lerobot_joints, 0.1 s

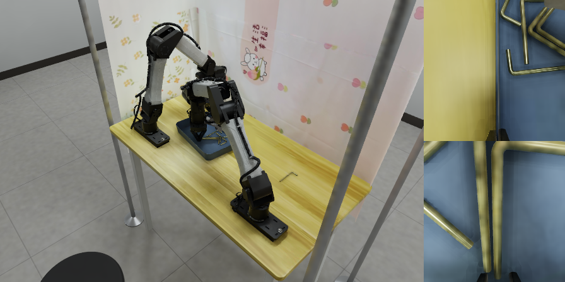R joints 74 141 119 -68 0 114, 132 141 16, -1 -2 -100, -65 -76 2, 16. L joints -6 104 59 -52 34 92, 262 185 46, -16 -55 -82, -99 14 10, 2. Camera -574 -718 890, 52 58 -63, 74 -67 0
{"right_j1.pos": 73.7, "right_j2.pos": 141.1, "right_j3.pos": 118.5, "right_j4.pos": -68.4, "right_j5.pos": -0.1, "right_j6.pos": 114.0, "right_grip.pos": 17, "left_j1.pos": -6.2, "left_j2.pos": 104.4, "left_j3.pos": 59.3, "left_j4.pos": -52.1, "left_j5.pos": 34.4, "left_j6.pos": 91.9, "left_grip.pos": 3}

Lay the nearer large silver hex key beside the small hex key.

{"right_j1.pos": 73.2, "right_j2.pos": 140.5, "right_j3.pos": 117.4, "right_j4.pos": -67.9, "right_j5.pos": -0.1, "right_j6.pos": 113.2, "right_grip.pos": 12, "left_j1.pos": -6.2, "left_j2.pos": 104.4, "left_j3.pos": 59.3, "left_j4.pos": -52.1, "left_j5.pos": 34.4, "left_j6.pos": 91.9, "left_grip.pos": 0}
